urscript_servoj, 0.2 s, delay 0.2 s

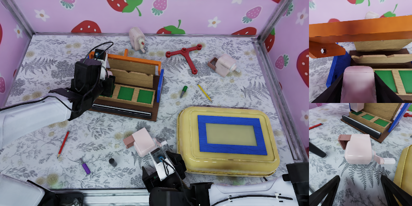R joints 88 86 22 10 44 43, 124 -30 39, 71 41 -58, 51 -86 1, 90. L joints -25 95 50 6 -15 -3, 420 163 108, 78 -8 -61, -18 -98 -10, 56. Camera 0 -3 696, 47 -3 -88, -2 -100 3
servoj([1.5412, 1.5000, 0.3820, 0.1769, 0.7675, 0.7424]) # right
rq_move(0) # right
servoj([-0.4305, 1.6578, 0.8671, 0.1116, -0.2583, -0.0582]) # left
rq_move(97) # left

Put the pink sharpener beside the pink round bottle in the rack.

servoj([-0.4248, 1.6872, 0.8362, 0.1746, -0.2522, -0.0547]) # left
rq_move(213) # left
